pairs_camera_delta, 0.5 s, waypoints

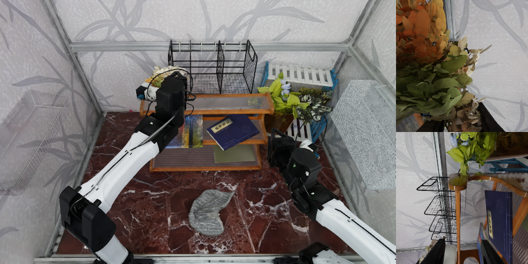R 252 14 759, -12 -69 71, 2 72 70, 44. L -68 -167 726, -2 -72 69, 6 -69 -72, 39. Camera 885, 0 -64 -77

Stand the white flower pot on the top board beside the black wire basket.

R: position x=+0 y=+0 z=+1 rotation rx=-0.2 ry=+0.1 rz=+0.1 grip=+1 | L: position x=-2 y=+12 z=+9 rotation rx=+1.3 ry=-1.1 rz=+0.6 grip=-39
